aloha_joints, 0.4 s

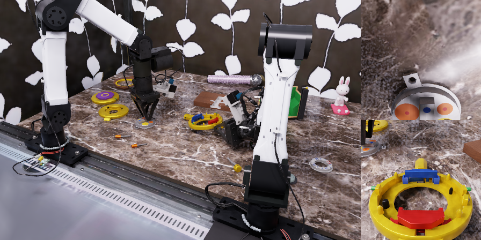R joints 15 113 24 60 -52 -24, 299 -89 37, 32 90 -29, 94 -34 0, 35. L joints -28 97 60 -50 -1 1, 261 165 35, 2 0 -100, -49 -87 -1, 28. Camera -500 -400 527, 76 44 -48, 49 -87 -1
[-0.486, 1.701, 1.048, -0.867, -0.013, 0.020, 0.30, 0.259, 1.964, 0.420, 1.042, -0.912, -0.415, 0.37]

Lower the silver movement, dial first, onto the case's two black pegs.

[-0.486, 1.708, 1.024, -0.852, -0.008, 0.028, 0.30, 0.259, 1.964, 0.420, 1.041, -0.912, -0.415, 0.21]
